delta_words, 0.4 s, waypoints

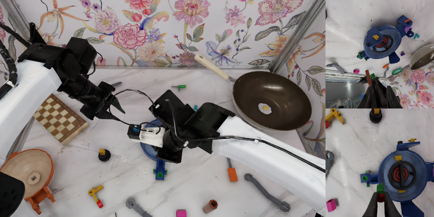R -1 534 236, -37 91 17, 16 -12 98, 12. L -124 475 316, 54 84 1, 55 -35 76, 22. Camera 696, 1 81 58, 100 -1 0

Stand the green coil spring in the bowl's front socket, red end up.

R right 3 down 66 near 30 tipnear 7 ccw 3 tipright 16 close 12 L left 57 down 21 near 1 tipaway 7 cw 4 tipleft 14 close 1
